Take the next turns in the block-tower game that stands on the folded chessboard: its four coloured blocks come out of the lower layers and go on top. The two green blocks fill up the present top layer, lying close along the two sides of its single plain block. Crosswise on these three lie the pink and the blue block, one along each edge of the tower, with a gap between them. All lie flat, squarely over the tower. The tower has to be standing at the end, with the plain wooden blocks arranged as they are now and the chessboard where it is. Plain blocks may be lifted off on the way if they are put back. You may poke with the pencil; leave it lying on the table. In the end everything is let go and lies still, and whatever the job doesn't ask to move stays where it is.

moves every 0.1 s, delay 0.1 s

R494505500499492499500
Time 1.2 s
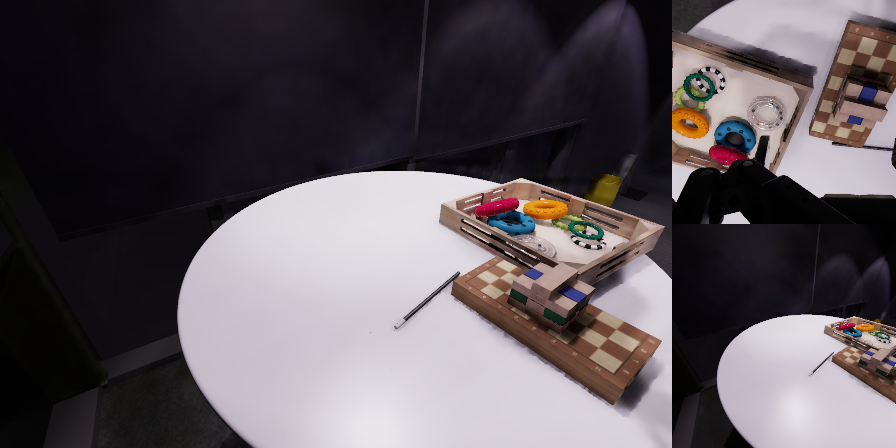C529 R606526337488597521430507428088e677457220

R489510500499485497500
R480518501498478496500
R473524503498474496500
R469527505498473496500
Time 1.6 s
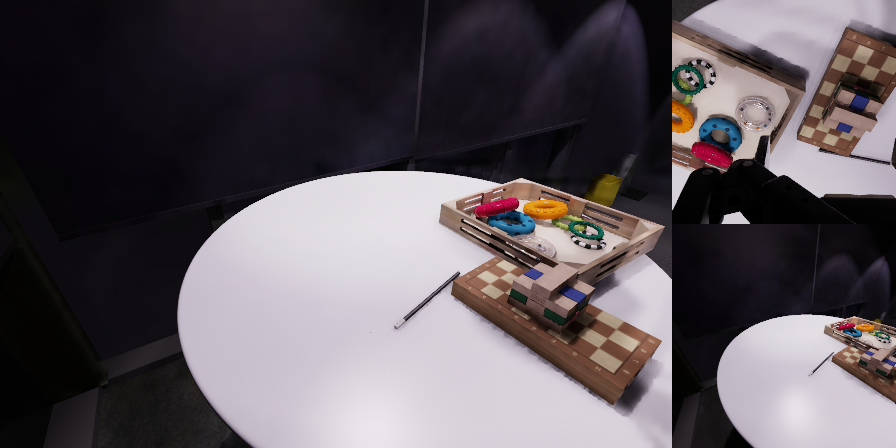C529 R603529335489598518441508420088e677455223

R468529507499472496500
R469530508499472495500
R470529508499472495500
R471530509499472495500
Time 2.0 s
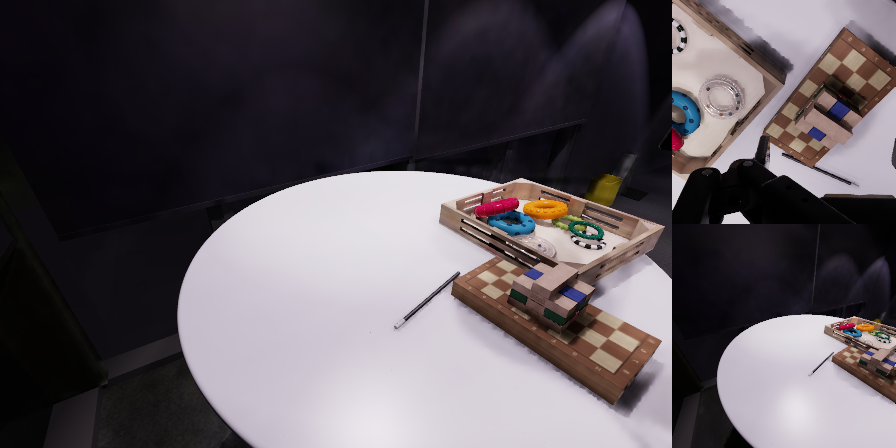C529 R594539335489599512465508407088e674451233

R472530510499472495500
R473531510499472495500
R474532511499473495500
R475534511499473495500
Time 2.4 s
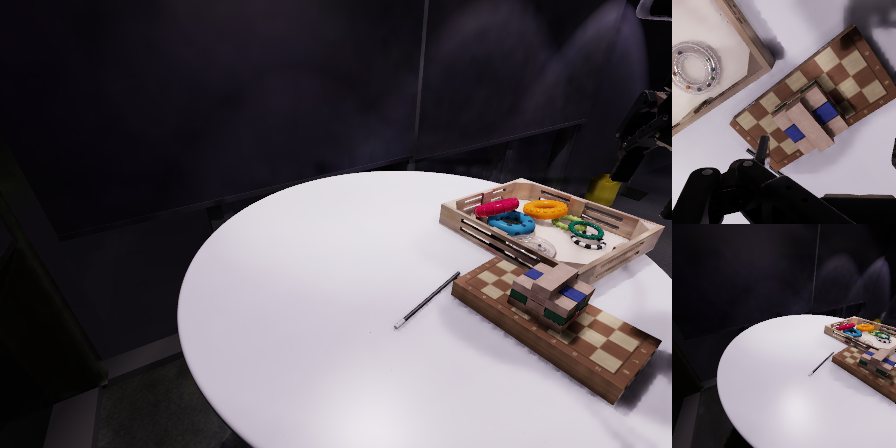C529 R586548335491599507491506401088e669447244

R476535511500472495500
R479534510500473496500
R482530510500476496500
R485525510500480497500
